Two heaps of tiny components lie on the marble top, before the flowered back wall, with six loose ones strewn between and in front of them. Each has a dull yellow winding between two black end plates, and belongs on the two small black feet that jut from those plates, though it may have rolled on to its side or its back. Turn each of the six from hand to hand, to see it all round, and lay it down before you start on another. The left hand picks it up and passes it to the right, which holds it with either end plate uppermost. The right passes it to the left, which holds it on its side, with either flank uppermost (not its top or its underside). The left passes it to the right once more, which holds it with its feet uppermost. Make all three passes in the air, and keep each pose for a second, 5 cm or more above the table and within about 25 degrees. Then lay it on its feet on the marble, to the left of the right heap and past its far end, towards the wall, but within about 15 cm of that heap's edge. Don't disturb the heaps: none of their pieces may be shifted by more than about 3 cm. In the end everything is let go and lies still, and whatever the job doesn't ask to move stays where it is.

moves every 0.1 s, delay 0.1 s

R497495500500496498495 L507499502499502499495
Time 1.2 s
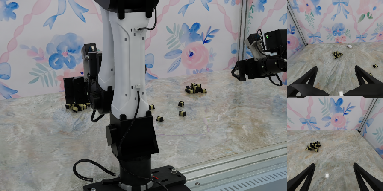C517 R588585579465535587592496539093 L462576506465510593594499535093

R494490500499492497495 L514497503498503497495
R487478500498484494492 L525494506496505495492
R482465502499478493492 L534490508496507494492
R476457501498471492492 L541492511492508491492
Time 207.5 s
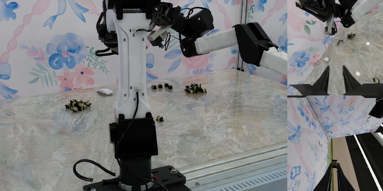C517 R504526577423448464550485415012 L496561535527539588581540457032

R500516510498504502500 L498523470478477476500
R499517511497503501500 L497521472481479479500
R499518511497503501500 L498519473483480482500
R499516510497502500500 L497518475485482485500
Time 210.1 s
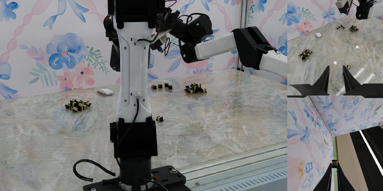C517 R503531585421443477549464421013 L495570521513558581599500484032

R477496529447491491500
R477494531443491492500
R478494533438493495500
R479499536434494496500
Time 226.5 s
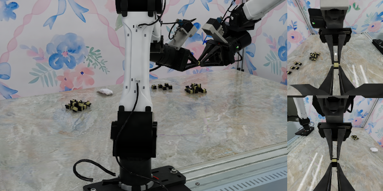C517 R545571543419533451447496585012 L542570543581530550551505414019

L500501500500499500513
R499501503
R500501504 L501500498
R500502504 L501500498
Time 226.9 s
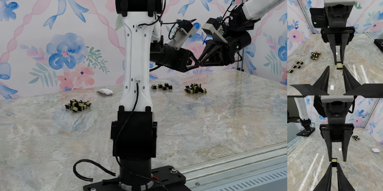C517 R544570542420532450446497584012 L541570544580531551552505415033

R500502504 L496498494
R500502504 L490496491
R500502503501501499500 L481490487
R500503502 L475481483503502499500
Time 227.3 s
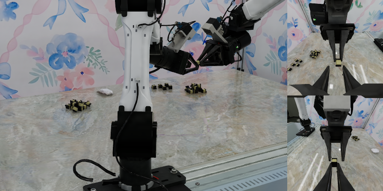C517 R544570543419532450446496584012 L539573542580532551553502416033

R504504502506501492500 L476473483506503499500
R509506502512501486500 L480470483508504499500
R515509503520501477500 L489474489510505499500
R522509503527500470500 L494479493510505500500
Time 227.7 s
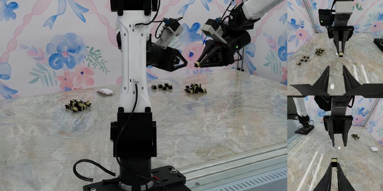C517 R545573544422541453447496585012 L530567540579529554555506416033

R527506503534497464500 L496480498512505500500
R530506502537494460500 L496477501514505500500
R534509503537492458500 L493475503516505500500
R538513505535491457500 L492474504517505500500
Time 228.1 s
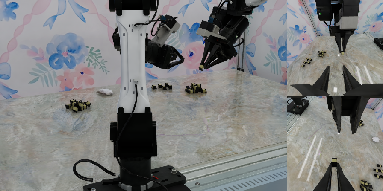C517 R549574545443576468440487579012 L528564541580524554553513416033

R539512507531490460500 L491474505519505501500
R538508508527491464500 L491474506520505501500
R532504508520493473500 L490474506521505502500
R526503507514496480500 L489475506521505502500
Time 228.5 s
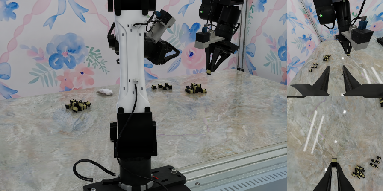C517 R555577545472595486429489569012 L525559543581516556551526418033

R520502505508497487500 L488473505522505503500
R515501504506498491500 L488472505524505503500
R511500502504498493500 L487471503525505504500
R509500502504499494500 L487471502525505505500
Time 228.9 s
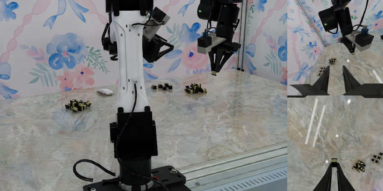C517 R559577546480597490427492568012 L520554544582507556549541423033

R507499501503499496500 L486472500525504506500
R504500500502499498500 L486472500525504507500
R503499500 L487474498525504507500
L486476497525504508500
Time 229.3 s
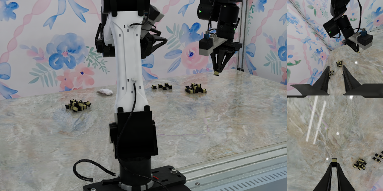C517 R560578547484598493426493567013 L515548544583499555545558432033

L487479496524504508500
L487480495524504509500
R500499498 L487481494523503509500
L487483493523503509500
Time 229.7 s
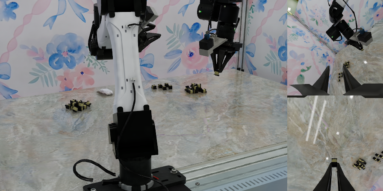C517 R560578547484598493426493567013 L511544543585493552539574445033

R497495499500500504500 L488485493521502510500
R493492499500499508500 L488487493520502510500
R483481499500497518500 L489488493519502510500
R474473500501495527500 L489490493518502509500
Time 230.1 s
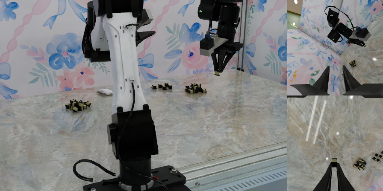C517 R560577546482598493425491566013 L508541541587491549533585458033

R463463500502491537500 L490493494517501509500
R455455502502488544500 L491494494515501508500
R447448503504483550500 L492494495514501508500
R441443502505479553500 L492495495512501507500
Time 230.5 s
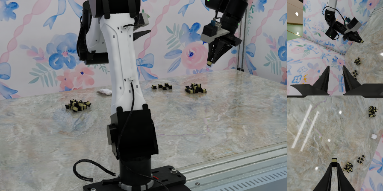C517 R551567545450586491428464559012 L505540538588490546524593473033

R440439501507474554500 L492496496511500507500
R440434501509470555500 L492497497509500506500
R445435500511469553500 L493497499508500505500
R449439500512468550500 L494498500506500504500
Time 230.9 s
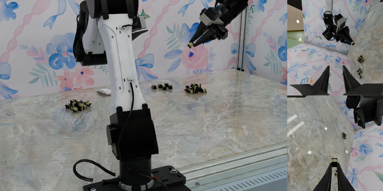C517 R535552544419554479442429539013 L503539536589491545519597482033

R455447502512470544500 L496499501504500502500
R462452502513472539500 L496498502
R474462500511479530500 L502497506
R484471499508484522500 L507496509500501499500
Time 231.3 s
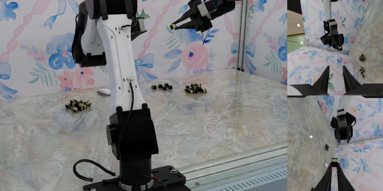C517 R523540546411527462464409520013 L502539536589491544516598487033

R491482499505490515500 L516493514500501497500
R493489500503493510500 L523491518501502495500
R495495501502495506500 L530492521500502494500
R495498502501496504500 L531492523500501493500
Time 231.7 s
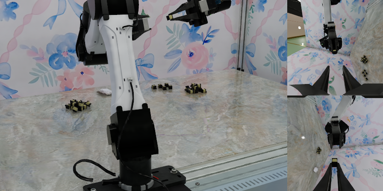C517 R522535545412520458472405514013 L509538538591489540516598489033

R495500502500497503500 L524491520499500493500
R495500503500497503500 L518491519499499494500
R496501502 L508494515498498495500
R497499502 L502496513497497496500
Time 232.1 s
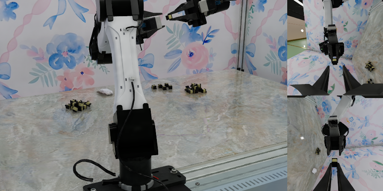C517 R521536546412518456474404513013 L517536541592486537519598491033

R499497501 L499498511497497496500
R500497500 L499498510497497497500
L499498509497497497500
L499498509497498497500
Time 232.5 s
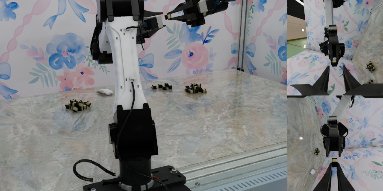C517 R521535546412517455475404512013 L516536542591485538520597490033

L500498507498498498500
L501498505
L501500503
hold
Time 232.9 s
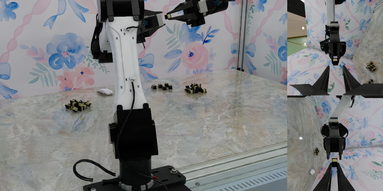C517 R521535546412517455476404512013 L516536544590484540522597488033

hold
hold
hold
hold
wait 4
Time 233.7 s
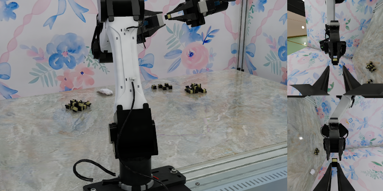C517 R521535546412517455475404512013 L516536544590484540522597488033

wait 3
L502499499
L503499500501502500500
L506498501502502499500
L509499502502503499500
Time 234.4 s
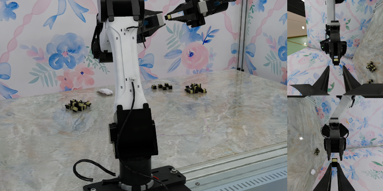C517 R521536546412517455475404512013 L517534544590483540522597491033

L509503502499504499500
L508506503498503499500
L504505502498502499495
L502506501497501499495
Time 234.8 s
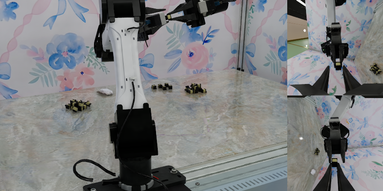C517 R521536546412517455475404512013 L519534545591482537522597493031

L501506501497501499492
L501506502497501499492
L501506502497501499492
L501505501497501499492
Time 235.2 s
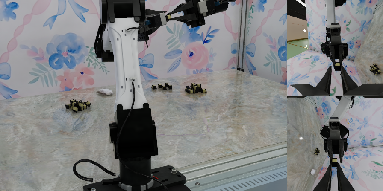C517 R521536546412517455475404512013 L519534545591482537522597492020

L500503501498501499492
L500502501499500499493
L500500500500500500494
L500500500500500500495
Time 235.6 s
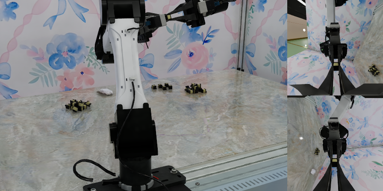C517 R521536546412517455475404512013 L519535545592482536523597490013

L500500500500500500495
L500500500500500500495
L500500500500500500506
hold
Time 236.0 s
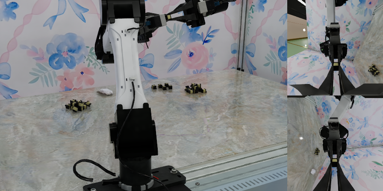C517 R521536546412517455475404512012 L519535545592482536523597490012

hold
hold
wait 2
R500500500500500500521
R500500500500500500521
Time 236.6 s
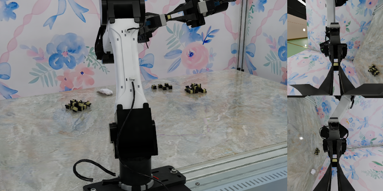C517 R521536546412517455475404512019 L519535545592482536523597490012

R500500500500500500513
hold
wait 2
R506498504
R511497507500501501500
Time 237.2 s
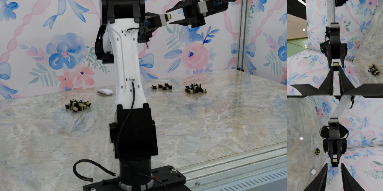C517 R521536546412517455474404513032 L519535545592482536523597490012

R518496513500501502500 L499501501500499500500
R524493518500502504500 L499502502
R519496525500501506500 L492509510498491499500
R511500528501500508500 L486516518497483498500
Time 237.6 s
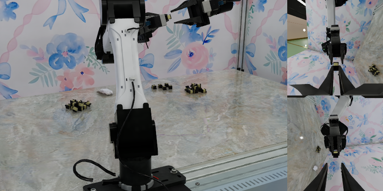C517 R527536552410517459475404516032 L519535545591482537523597491012

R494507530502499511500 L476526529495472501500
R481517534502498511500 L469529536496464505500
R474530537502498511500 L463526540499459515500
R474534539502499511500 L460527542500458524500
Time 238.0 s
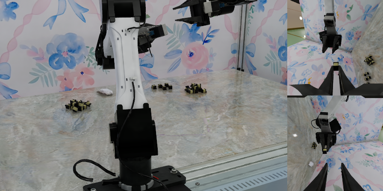C517 R524539561409509460484402514032 L513546555578487562524597491012

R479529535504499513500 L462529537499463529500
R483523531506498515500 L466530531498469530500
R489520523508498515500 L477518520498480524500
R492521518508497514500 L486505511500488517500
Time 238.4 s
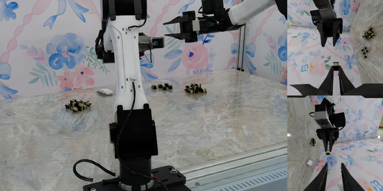C517 R518549570408501461492401514032 L504555564557504582504600492012

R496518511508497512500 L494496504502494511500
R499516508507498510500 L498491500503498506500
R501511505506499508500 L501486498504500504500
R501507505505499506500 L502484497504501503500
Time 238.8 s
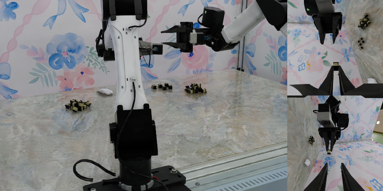C517 R517556572410494457502400509032 L501560567548512587494599489012

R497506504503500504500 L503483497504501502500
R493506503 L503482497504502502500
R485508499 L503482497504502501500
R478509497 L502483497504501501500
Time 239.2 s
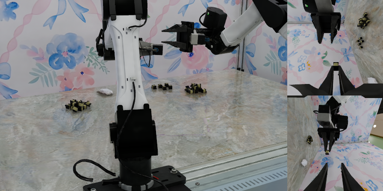C517 R517554572410492457506400506032 L501558567548512587492599490012

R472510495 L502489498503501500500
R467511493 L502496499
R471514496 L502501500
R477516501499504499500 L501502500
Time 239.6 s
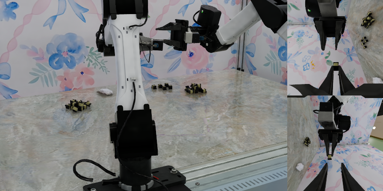C517 R510552567411492454506400506032 L501555566548510587492599493012

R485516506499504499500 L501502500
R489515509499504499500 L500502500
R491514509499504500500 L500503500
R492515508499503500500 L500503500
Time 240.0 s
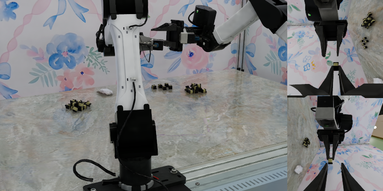C517 R508553567411492455505400506032 L501555566549509587492599494013

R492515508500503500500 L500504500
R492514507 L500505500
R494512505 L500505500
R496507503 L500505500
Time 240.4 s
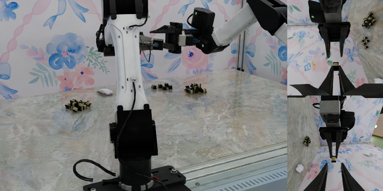C517 R507556568410493457505400507032 L501554566549509587492600495013

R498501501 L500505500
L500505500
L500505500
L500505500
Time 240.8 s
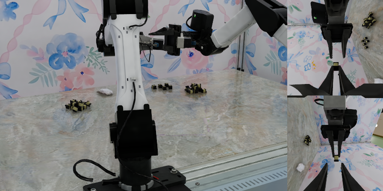C517 R506557569410492458506400506032 L501554566549509587492600494013

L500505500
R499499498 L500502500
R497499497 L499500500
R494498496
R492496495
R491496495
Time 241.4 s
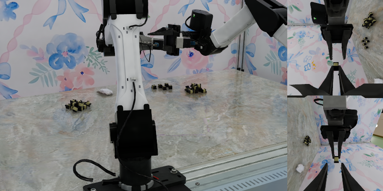C517 R505556568410492457506400506032 L501554566549509587492600494013

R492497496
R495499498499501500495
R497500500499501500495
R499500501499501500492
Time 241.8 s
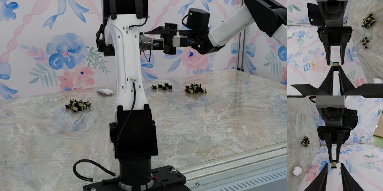C517 R503555566410492457506400506028 L501555566549510587492599493013

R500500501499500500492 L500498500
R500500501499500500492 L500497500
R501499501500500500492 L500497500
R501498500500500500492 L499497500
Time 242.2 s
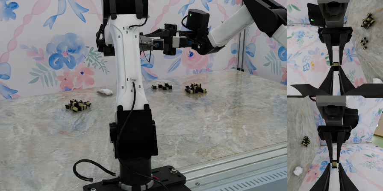C517 R503556567410492458505400507017 L501555566549510587492599493013

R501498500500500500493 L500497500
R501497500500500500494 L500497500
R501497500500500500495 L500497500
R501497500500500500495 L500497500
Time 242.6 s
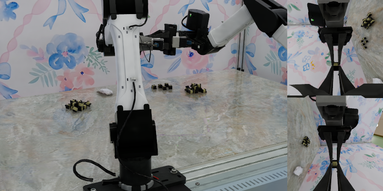C517 R503556567410493458505400507012 L501555566549510587493599493013

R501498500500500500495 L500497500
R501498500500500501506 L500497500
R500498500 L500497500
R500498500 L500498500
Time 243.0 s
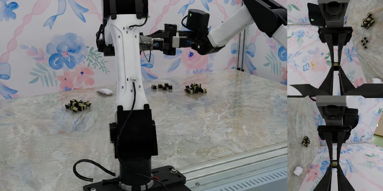C517 R503556567410492458505400507012 L501555566549510587493599493013

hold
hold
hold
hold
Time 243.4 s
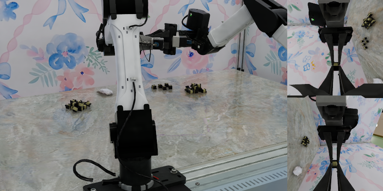C517 R503555567410492458506400507012 L501554566549510587493599493013

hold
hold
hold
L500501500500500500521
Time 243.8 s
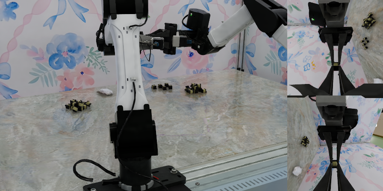C517 R503555567410492458506400507012 L502554566549509587493599493013

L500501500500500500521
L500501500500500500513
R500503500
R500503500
